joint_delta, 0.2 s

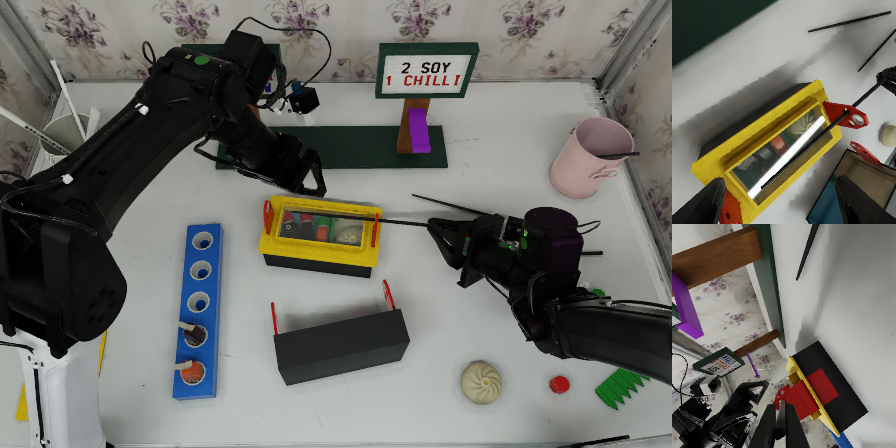R joints 8 91 25 40 -31 98, 356 -162 90, 69 63 -36, -51 6 -86, 5. L joints -23 126 116 -68 28 8, 406 48 136, -1 -51 -86, -56 -71 43, 80. Camera 8 -9 717, 49 0 -87, 0 -100 0

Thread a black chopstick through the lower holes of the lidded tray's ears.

R526510503523536522495 L500500500500500500501
